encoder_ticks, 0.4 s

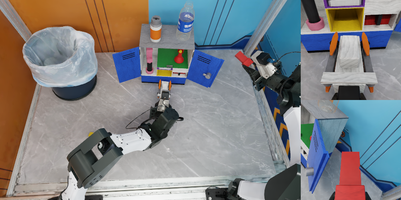R joints -25 83 70 -12 -48 -46, 425 -363 301, 86 42 -29, 51 -75 43, 28. L joints -54 121 69 23 -41 -18, 400 -61 84, 92 -16 -37, -18 -98 -3, 22. Camera 2 18 860, 47 -3 -88, -5 -100 0
1766,2996,2846,1910,1503,1525,28,1433,3427,2834,2311,1585,1844,22

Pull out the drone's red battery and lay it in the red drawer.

1766,2996,2847,1910,1502,1525,18,1446,3436,2866,2318,1574,1845,11
